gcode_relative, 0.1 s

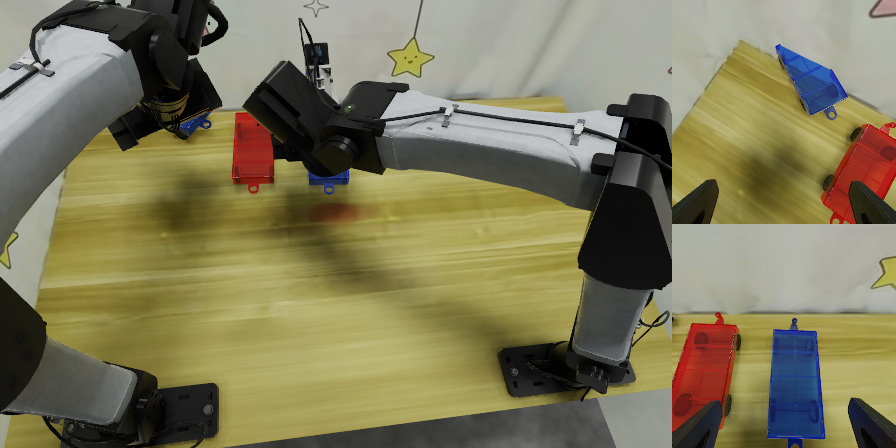R 375 35 145, 76 -5 -65, -2 -100 5, 92. L 382 260 184, 50 31 -81, 50 -87 -2, 92. Camera -38 87 631, 44 -11 -89, -12 -99 6

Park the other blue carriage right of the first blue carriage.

T1 G91 G1 X-3.2 Y-12.5 Z4.1 A-0.1 B0.8 C0.0 S91.8
T2 G91 G1 X8.1 Y-6.1 Z-8.7 A0.5 B-0.4 C2.4 S92.2
